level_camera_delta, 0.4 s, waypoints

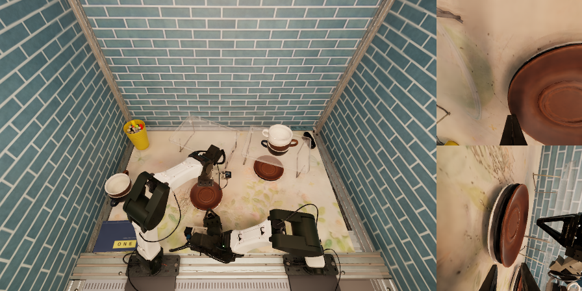R -35 830 320, -20 39 90, -10 -92 38, 28. L -54 812 478, 1 95 31, 1 31 -95, 0. Camera 892, 0 76 65, 100 0 0

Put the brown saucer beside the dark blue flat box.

R490507499498496499499 L500500500
